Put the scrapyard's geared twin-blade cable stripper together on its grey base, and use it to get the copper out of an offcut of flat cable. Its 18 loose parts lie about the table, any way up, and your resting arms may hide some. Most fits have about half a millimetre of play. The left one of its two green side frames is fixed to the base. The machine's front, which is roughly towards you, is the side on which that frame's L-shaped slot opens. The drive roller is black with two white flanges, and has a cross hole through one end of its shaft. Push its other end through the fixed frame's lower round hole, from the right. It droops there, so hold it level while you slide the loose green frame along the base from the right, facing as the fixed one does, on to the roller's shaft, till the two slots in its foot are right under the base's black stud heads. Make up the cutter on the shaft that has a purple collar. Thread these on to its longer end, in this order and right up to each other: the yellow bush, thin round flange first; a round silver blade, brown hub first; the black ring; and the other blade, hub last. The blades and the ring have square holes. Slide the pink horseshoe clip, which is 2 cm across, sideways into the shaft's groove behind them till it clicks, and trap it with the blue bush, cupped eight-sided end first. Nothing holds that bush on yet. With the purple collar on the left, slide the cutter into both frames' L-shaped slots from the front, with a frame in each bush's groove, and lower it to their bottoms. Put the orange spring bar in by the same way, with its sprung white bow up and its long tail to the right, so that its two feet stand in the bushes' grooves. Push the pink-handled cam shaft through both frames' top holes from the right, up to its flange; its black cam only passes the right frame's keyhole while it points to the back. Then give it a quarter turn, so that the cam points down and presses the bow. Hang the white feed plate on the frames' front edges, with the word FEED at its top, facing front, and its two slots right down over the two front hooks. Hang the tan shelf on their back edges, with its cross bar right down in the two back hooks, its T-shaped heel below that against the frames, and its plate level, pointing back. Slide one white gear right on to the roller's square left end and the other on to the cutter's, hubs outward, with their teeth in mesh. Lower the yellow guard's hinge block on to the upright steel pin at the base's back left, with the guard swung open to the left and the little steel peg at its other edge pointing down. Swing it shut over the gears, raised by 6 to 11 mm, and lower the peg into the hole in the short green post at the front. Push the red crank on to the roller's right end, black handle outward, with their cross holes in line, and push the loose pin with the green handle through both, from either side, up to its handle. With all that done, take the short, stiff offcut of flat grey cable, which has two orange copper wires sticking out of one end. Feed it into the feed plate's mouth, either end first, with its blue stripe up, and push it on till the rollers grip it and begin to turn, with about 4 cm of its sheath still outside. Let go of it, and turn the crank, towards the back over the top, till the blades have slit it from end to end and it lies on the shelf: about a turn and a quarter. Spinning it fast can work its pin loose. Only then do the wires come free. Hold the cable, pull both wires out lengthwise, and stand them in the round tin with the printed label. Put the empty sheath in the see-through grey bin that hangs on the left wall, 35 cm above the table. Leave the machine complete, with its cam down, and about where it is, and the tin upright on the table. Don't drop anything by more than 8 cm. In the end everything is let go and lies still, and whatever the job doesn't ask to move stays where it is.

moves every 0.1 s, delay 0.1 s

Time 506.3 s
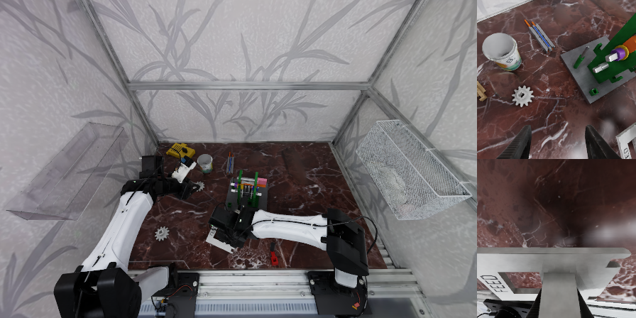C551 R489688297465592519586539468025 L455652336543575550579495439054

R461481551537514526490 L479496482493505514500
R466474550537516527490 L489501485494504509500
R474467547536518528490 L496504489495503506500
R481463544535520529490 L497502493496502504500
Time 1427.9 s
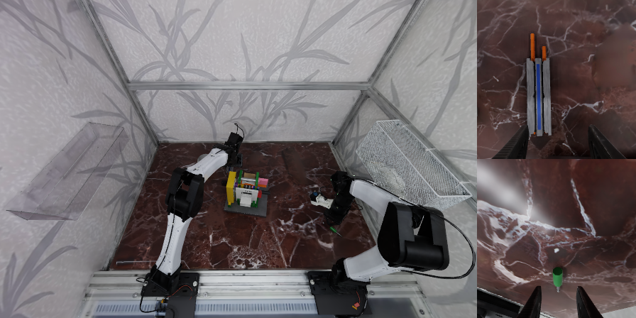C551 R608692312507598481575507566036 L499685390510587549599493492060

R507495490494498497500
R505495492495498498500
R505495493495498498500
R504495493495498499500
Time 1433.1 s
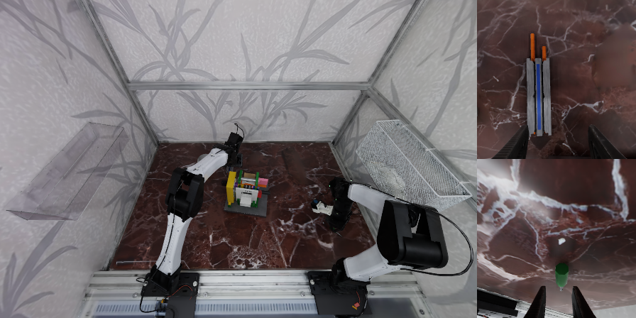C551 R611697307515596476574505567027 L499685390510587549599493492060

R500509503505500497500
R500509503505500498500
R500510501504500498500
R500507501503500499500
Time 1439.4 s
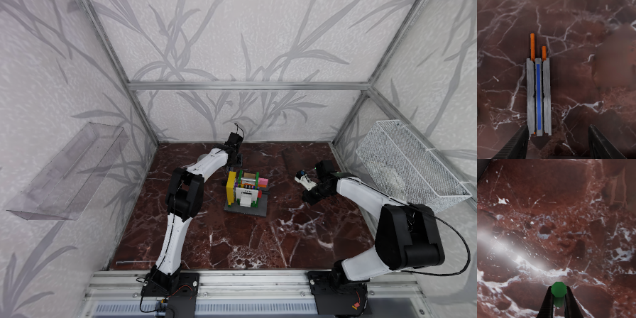C551 R575685343469591526585514551012 L499685390510587549599493492060

R423463546514501538490
R421459537511498540490
R419456530508494541490
R420458520503491542490
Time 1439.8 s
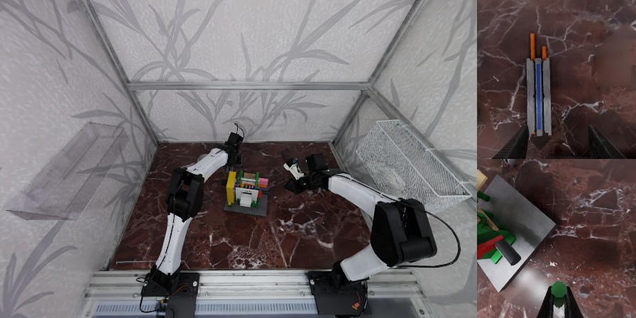C551 R553676351440574532575537554012 L499685390510587549599493492060

R422460513500488542490
R435469504499488537490
R447474498498488531490
R465485494500491522490
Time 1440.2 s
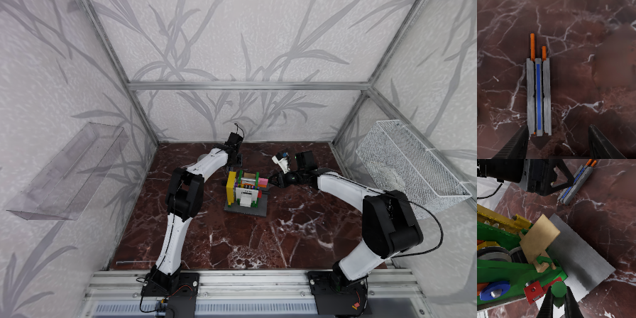C551 R536669352420554525558559557012 L499685390510587549599493492060

R479498490501494515490
R488505492502496509490
R492503496502497506490
R493496502504497506490
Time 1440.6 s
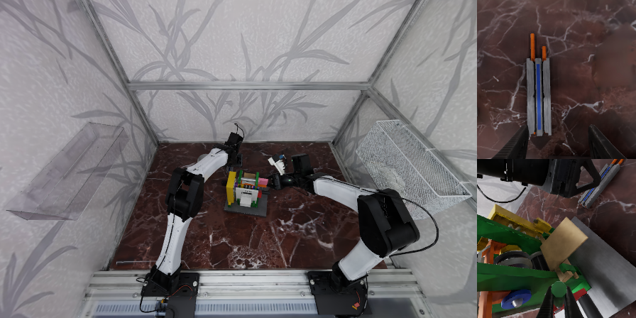C551 R532670349415548521551565556012 L499685390510587549599493492060

R494495503505497505490
R495496502504497505490
R495497502504497504490
R495498501504497504490
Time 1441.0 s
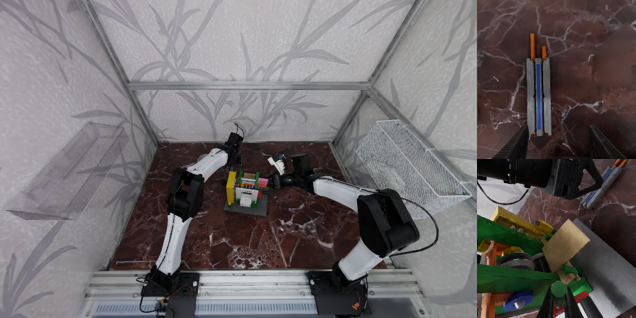C551 R532669349414547522550565557012 L499685390510587549599493492060

R495498501504497504490
R495498501504497504490
R496498501504497504490
R496498501504497504490
R495498501504497504490
R496498501504497504490
R496498501504497504490
R496499501503497504490
R496499501503497504490
R496499501503497504490
R496499501503497503490
R496499502504498503490
R497500502503498503490
R497500502503498503490
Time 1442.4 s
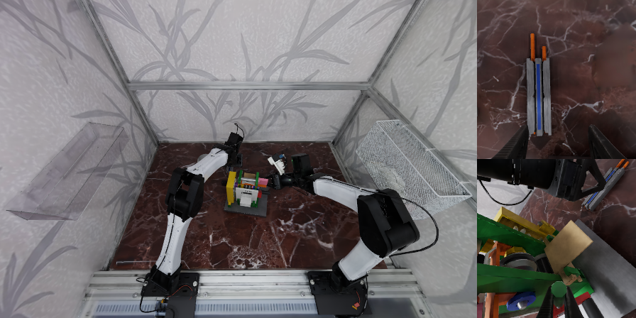C551 R531669349414546521549565558012 L499685390510587549599493492060

R497501501503498502490
R497502501502498502490
R497502501502498502490
R497502501502498502490
R497502501502498502490
R497502501502498502490
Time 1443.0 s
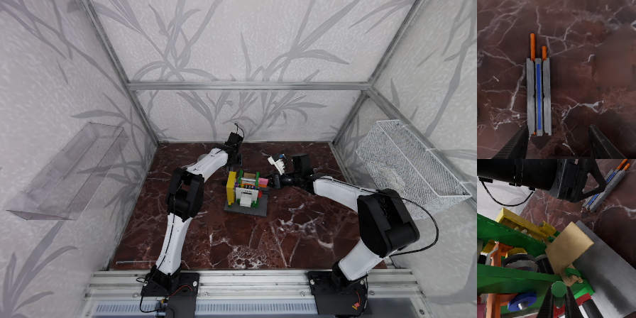C551 R531669350413545521548565559012 L499685390510587549599493492060

R498502501502499502490
hold
hold
hold
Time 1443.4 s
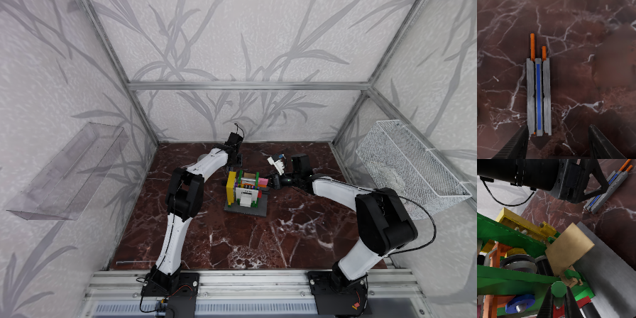C551 R531669350412544521547565560012 L499685390510587549599493492060

hold
hold
hold
hold
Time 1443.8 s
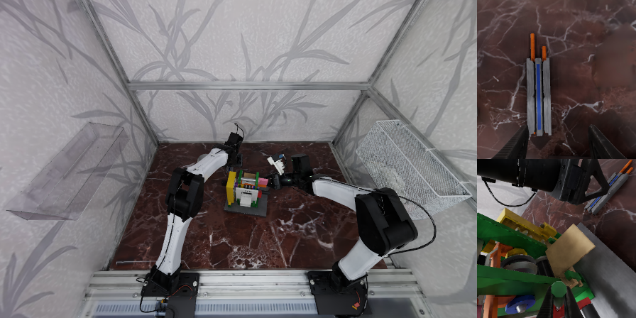C551 R531669350412543521546565561012 L499685390510587549599493492060

hold
R500502499498500501490
R499504499497500502490
R499505498497500502490
R499504497
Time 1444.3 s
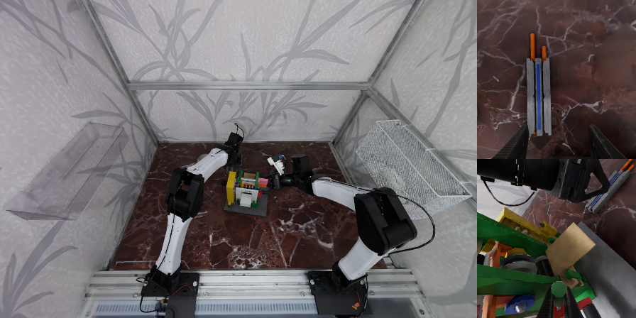C551 R530670349412543520546567559012 L499685390510587549599493492060

hold
hold
R499498500
R499498500
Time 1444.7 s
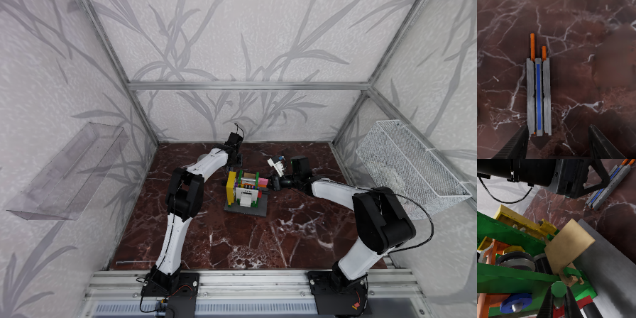C551 R530671349412542520545568558012 L499685390510587549599493492060

R499498500
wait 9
R500500499
R500501498501500499490
R500502497
R500503496
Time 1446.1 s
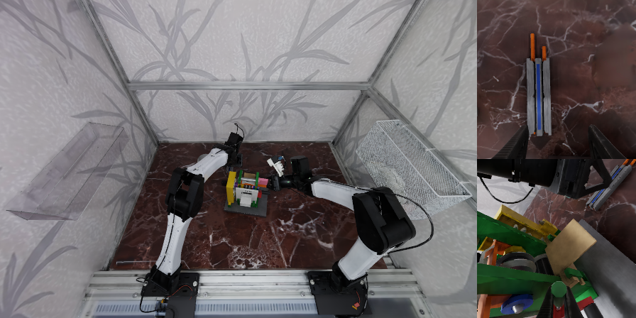C551 R530671348411542519545568558012 L499685390510587549599493492060

R500504495503500499490
R500505494503500498490
R500505495
R500505495
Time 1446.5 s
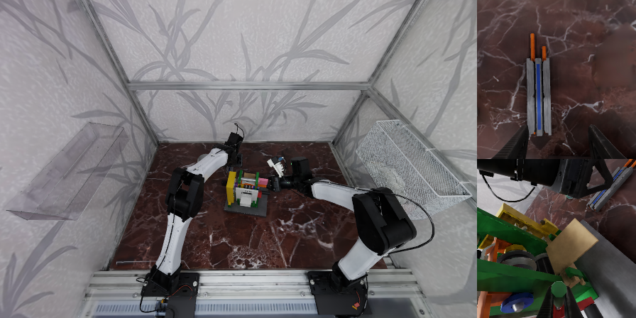C551 R530671348411541521544567560012 L499685390510587549599493492060

R500505496
R500505495
R500505495
R500505496
R500505496
R500505495
R500505495
R500505496
R500505496
R500505496
R500505495
R499505496500501499490
R499505496500502500490
R499504497500502499490
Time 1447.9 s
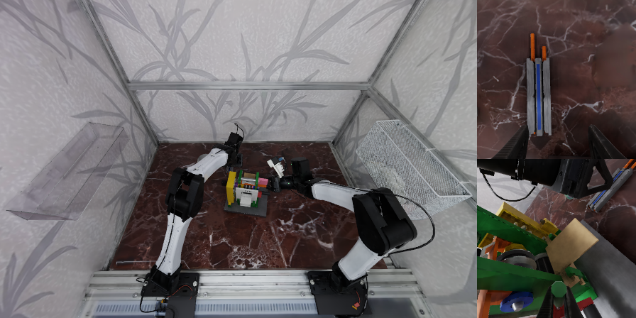C551 R530671348411540522545565561012 L499685390510587549599493492060

R499505497500501498490
R499505497500500497490
R499505497499499496490
R500505497498498495490
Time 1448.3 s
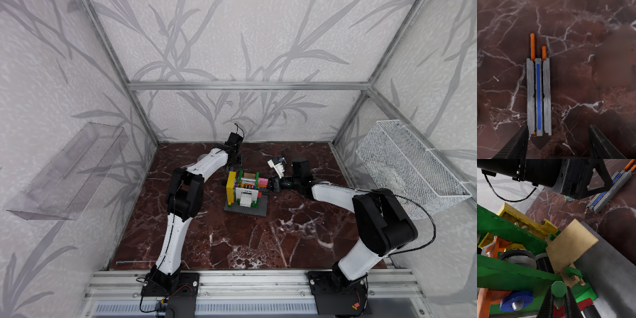C551 R530671348411540522545565562012 L499685390510587549599493492060

R500504497497498496490
R500502499496499497490
R500501501496501499490
R500500502497502501490
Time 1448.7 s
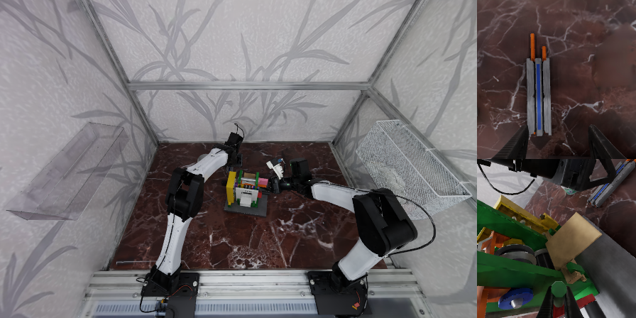C551 R530672347412543519545566560012 L499685390510587549599493492060

R500500502498503502490
R500500502500502501490
R500500502502501500490
R500499502
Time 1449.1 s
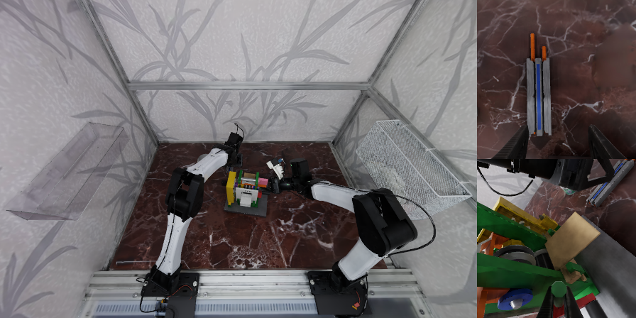C551 R530673347412543520546566559012 L499685390510587549599493492060

R500499502
R500499502
R500499502
R500499502
R500499502
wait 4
R500501501498499501490
R500502500496499502490
R500503499495499502490
R500504498495499503490
R500505497496499503490
R499506495498499503490
R499506494498498502490
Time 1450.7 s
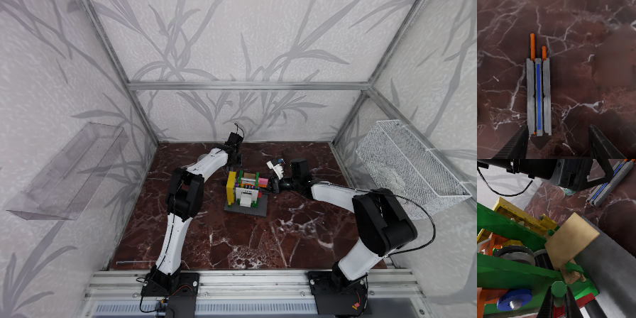C551 R530673347412542521545566560012 L499685390510587549599493492060

R498507494497498500490
R498509493495498499490
R498511492494497499490
R498512491493498499490
R498513491492498500490
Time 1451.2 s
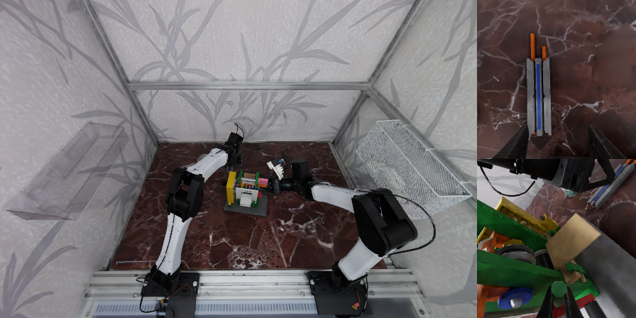C551 R530673347411541521545566561012 L499685390510587549599493492060

R498514489493499501490
R498515488494500502490
R498515487494499501490
R497514489494499499490
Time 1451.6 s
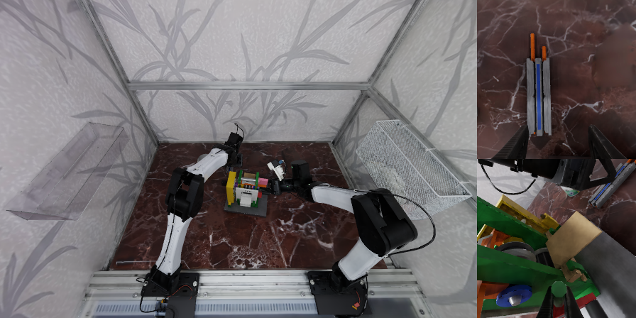C551 R530675344411540520544567560012 L499685390510587549599493492060

R498508494495499499490
R499508495495499499490
R499508495495499499490
R499508495495499499490
R499508495495499499490
R499508495495499499490
R499508495495499499490
R499507495495499499490
R499506496496499499490
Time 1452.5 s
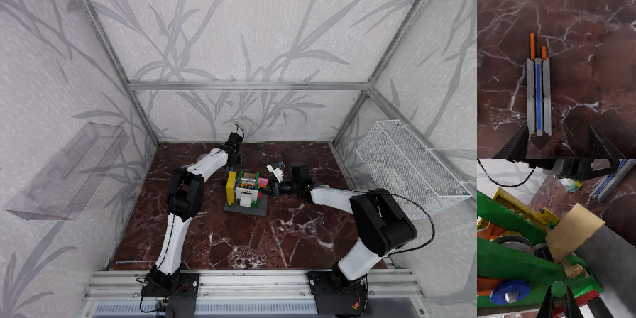C551 R529676344411541519544567559012 L499685390510587549599493492060

R499503498
R499503498
R499503498
R499503498
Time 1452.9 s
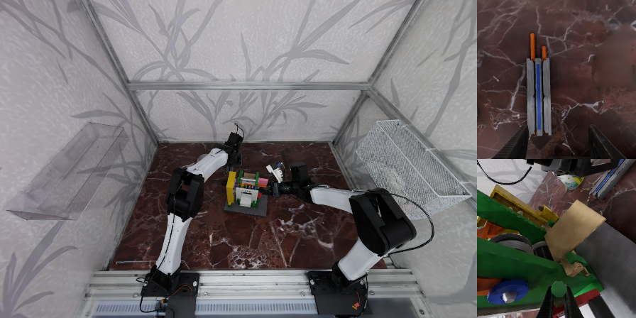C551 R529676344411542519544568559012 L499685390510587549599493492060

R499503498
R500503498
R500503498
R500503498
R500503498
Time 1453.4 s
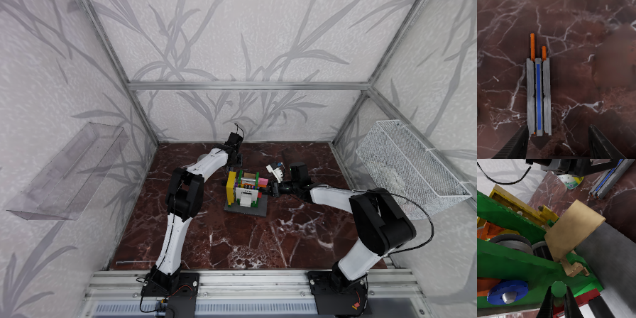C551 R529676344411542519544568559012 L499685390510587549599493492060

R500503498
R500499501499501500516
R500495505500501500516
R500495505500501500513
R503490509502502501500
R503489508503503501500
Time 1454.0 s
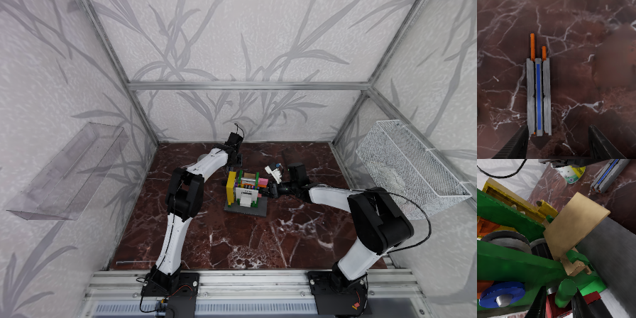C551 R528677343411544516544569557026 L499685390510587549599493492060

R503490508504503501500
R503490508504503501500
R503489508504502501500
R503489508504502502500
R503489508504502502500
R503489508504502502500
R503489508504502501500
R503489508504502501500
R503489508504502502500
R503489508504502502500
R515485506504502501500 L497503499499499501500
R526480503505502501500 L493507499498499502500
R533481498513496500518 L490510498497498503500
R536483495522491500518 L487513497496498503500
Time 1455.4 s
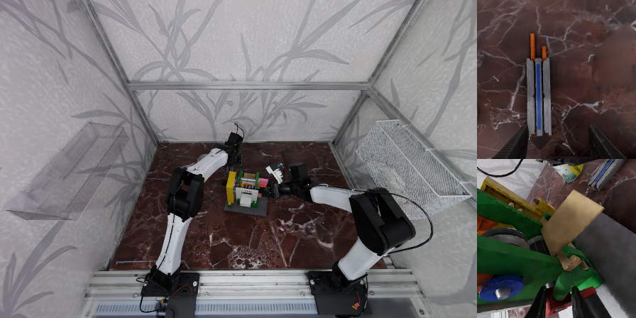C551 R534675343412544517545566560039 L498685390510587548599493492060

R532490490529486499509 L484515497495498504500
R528497486533483498500 L483518496495497505500
R525497485536482499500 L483521494494498505500
R524494487539482500500 L484523494494498506500
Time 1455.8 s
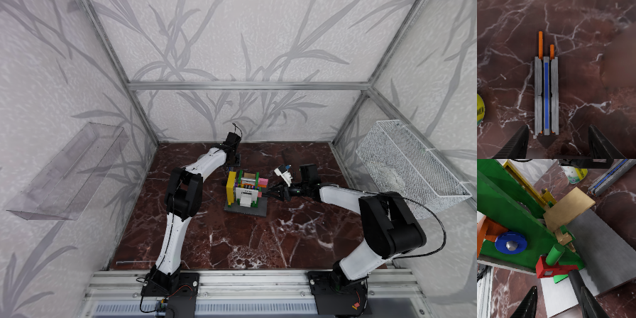C551 R541678340411543515538551578044 L496685390508588547600494495060

R523491488540482501500 L487522494494499505500
R522490488541483501500 L490520495495499504500
R519489489537485502500 L493519495495500504500
R516489489533487502500 L494519495495500504500
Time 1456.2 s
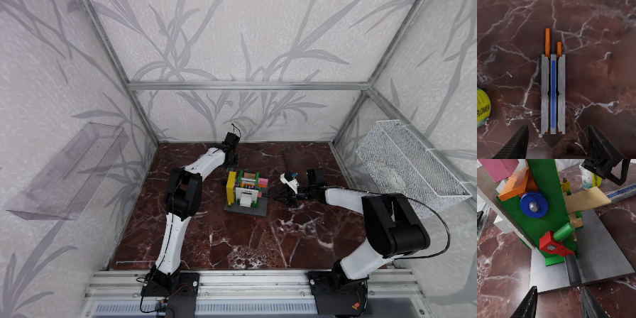C551 R547679337409539514523522595044 L494686390506588546600495496060

R511488493524491503500 L494519495495500504500
R508488495516495503500 L494518496496500503500
R506488497510498503500 L494517497496500503500
R506489499507500502500 L495517497496500503500
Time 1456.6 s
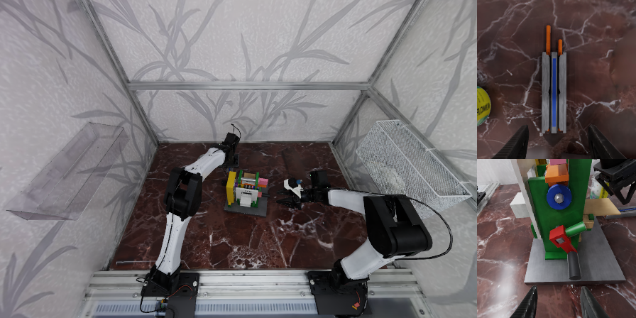C551 R548679335408536512515506599044 L494687389506589546600496496060

R506489500505501502500 L495517497496500503500
R506489501504501502500 L495517497496500503500
R506489501504501502500 L495517497496500503500
R506489501504501502500 L495517497496500503500
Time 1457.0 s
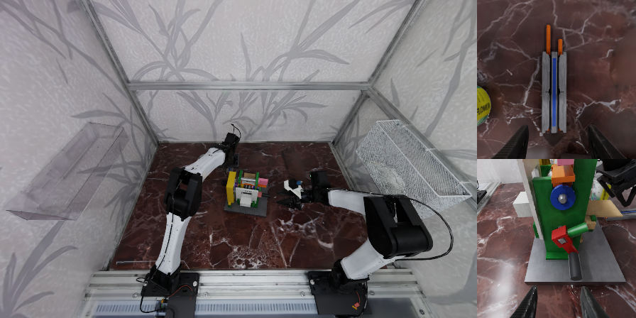C551 R548679335408536512515504599044 L494687389506589545600496496060

R506489501504501502500 L495514497497500503500
R506489501503501502500 L496508499
R506489501503501502500 L497501500
R506489501503502503500
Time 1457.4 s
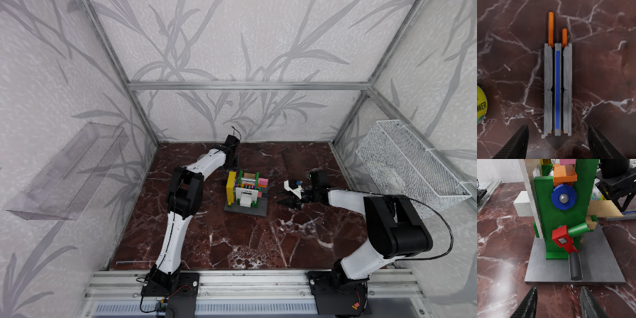C551 R549679334408536512514504599044 L493691388504590542600498496060

R506488502503502503500
R506488502503502503500
R506488502503502503500
R506488502503502502500
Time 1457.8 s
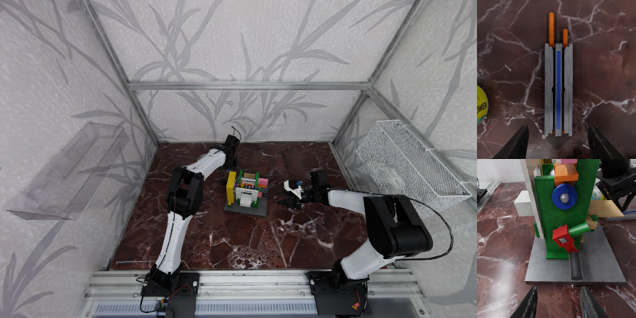C551 R548679334408536512514503599044 L492691388503590543600498496060

R506489502503502502500
R506489502503502502500
R506489502503502502500
R506489502503502502500
R506489502503502502500
R505490501502501502500 L501498501
R502494500 L501498501
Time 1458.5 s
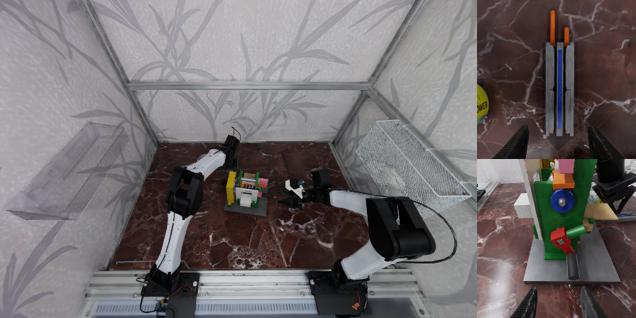C551 R550676335407535514516501599044 L492691388503591542600499496060

R500498499
L501498501
hold
hold
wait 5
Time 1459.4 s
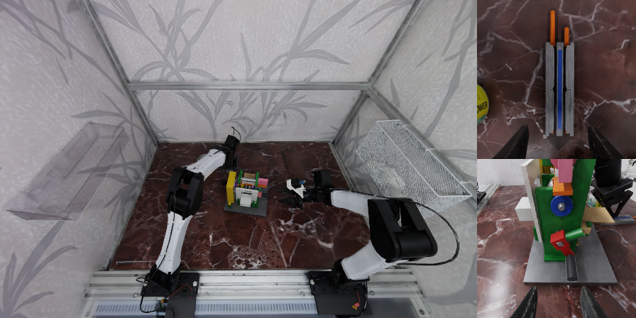C551 R550676335407534514515501599044 L492691388503591542600499496060

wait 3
L500505501500500501492
L500512501500500503492
L500517501500500505495
L501521501500500505500
L501522500499501505500
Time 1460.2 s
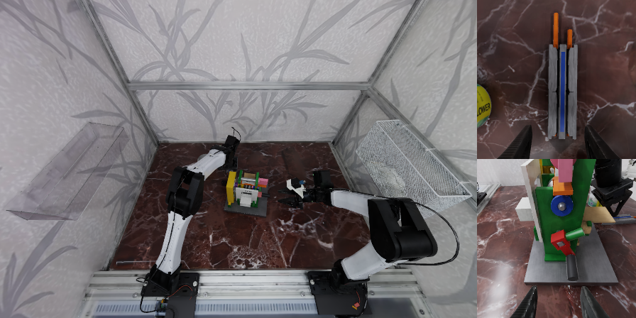C551 R550676335407534514515502599044 L491693389500590543600501497053

L501520499499501504500
L502518498499501503500
L503516497
L503518497
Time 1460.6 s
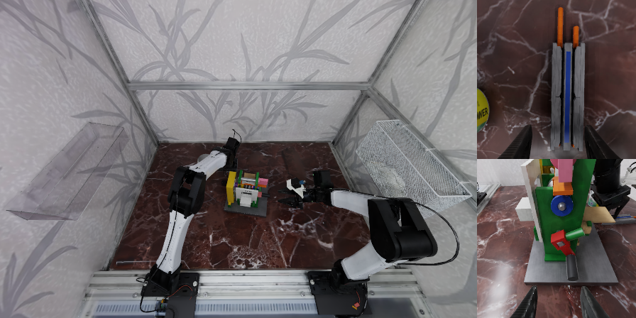C551 R550676335407534514515502599044 L491695390498590544600504497053

L502521495
L502521495498501501500
L502518494497501501500
L502515495
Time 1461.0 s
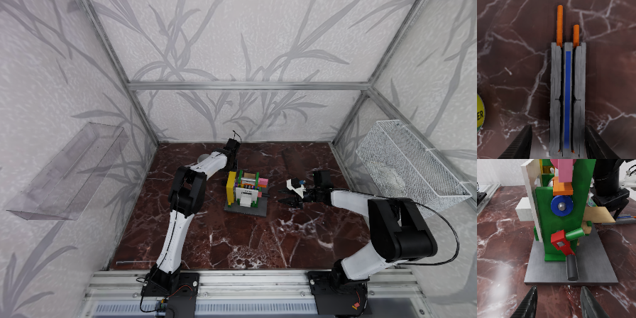C551 R550676335407534514515502599044 L491697390498590544600504497053

L502514495497501501500
L502513495
L502512495
L502512495
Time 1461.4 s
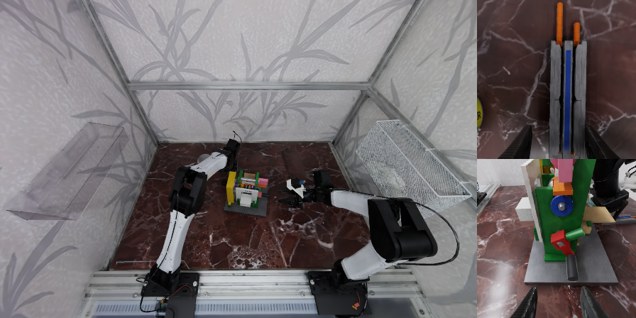C551 R550676335407534514515502599044 L491698390498590544600504497053

L502512495
L502512495
L502512495
L502512495
L502511495
L502509496
L502508496
L502509496
L502509496
L502509496
L502508496
L502508496
L502507496
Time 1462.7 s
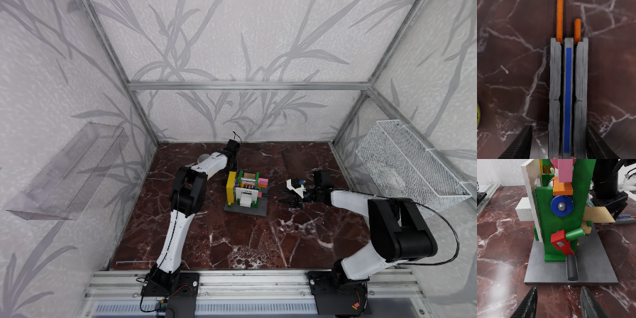C551 R550676335407534514515502599044 L491699390497590543600504497053

L502506496
L502506496
L501506497
L501505498
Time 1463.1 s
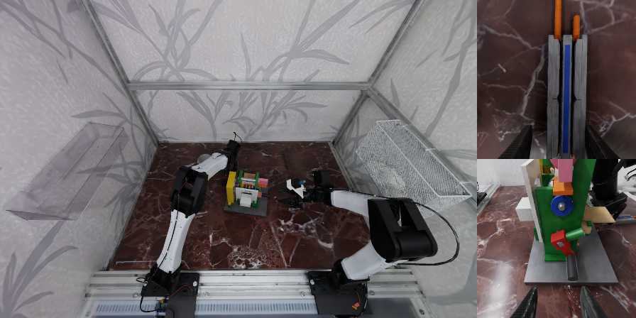C551 R550676335407534514515502599044 L491700389497590543600504497053

L501505498
L500504498
L501504498
L501503498
L501503498
L500503498
L500503498
L501503498
L501503498
L501503498
L500503498
L501503498
L501503498
L501503498
L501503498
L501503498
L501503498
L501503498
L501503499
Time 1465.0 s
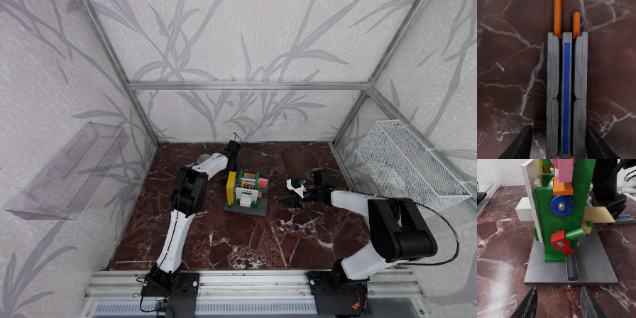C551 R550676335407534514515502599044 L491700389497591542600505497053

L501502499
hold
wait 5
L501501499501501501500
L502501497501501502500
